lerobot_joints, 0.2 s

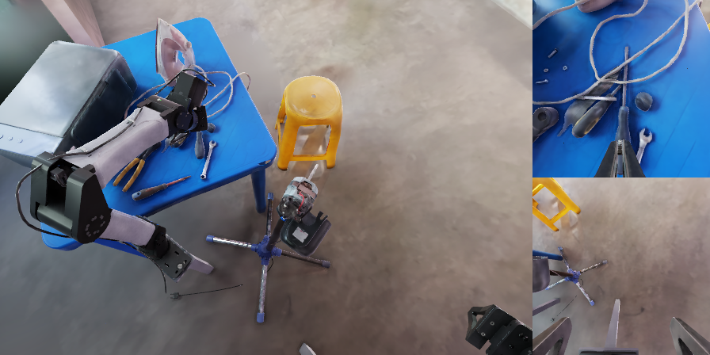R joints -14 76 99 -85 -5 -12, 271 -358 299, 46 0 -89, -1 -100 0, 92. L joints 12 84 62 -38 -20 -27, 334 447 131, 36 44 -82, 71 -70 -6, 6. Camera 88 -12 803, 32 23 -92, 60 -80 0
{"right_j1.pos": -14.0, "right_j2.pos": 76.4, "right_j3.pos": 98.8, "right_j4.pos": -85.2, "right_j5.pos": -5.3, "right_j6.pos": -12.1, "right_grip.pos": 100, "left_j1.pos": 12.0, "left_j2.pos": 84.2, "left_j3.pos": 61.8, "left_j4.pos": -38.5, "left_j5.pos": -20.4, "left_j6.pos": -27.2, "left_grip.pos": 7}

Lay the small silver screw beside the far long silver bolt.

{"right_j1.pos": -14.0, "right_j2.pos": 76.4, "right_j3.pos": 98.8, "right_j4.pos": -85.2, "right_j5.pos": -5.3, "right_j6.pos": -12.1, "right_grip.pos": 100, "left_j1.pos": 16.1, "left_j2.pos": 89.0, "left_j3.pos": 64.0, "left_j4.pos": -30.8, "left_j5.pos": -17.4, "left_j6.pos": -25.0, "left_grip.pos": 0}
